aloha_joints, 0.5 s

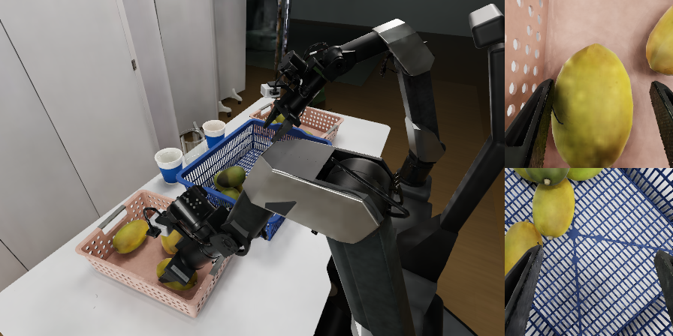R joints 30 121 -95 26 11 -8, 408 -56 164, 45 48 -75, 69 -72 -4, 76. L joints -2 117 -48 -16 12 -6, 422 353 48, 64 18 -75, 18 -98 -9, 70. Camera 117 553 561, 39 -68 -62, -87 -50 0
[-0.034, 2.036, -0.846, -0.287, 0.209, -0.099, 0.75, 0.528, 2.107, -1.665, 0.456, 0.188, -0.143, 0.81]

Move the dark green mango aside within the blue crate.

[-0.061, 1.825, -1.072, 0.162, 0.225, -0.118, 0.76, 0.696, 2.311, -1.944, 0.432, 0.090, -0.093, 0.81]
